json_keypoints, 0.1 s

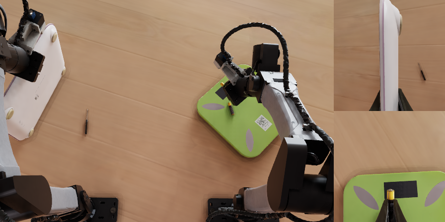R 359 -194 90, 40 32 -86, 65 -76 2, 9. L 335 324 264, 43 10 -89, -30 -92 -25, 21. Camera -13 -12 849, 36 0 -93, 1 -100 0
{"right": {"points": [310.5, -232.0, 193.6, 349.1, -183.1, 90.1, 368.0, -205.1, 90.8]}, "left": {"points": [282.8, 311.3, 370.9, 328.8, 305.0, 258.4, 341.0, 342.2, 268.6]}}

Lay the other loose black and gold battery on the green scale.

{"right": {"points": [287.5, -255.6, 209.3, 345.4, -214.2, 112.2, 356.4, -230.9, 113.6]}, "left": {"points": [283.1, 311.0, 370.7, 332.2, 314.1, 260.8, 338.2, 332.5, 265.8]}}
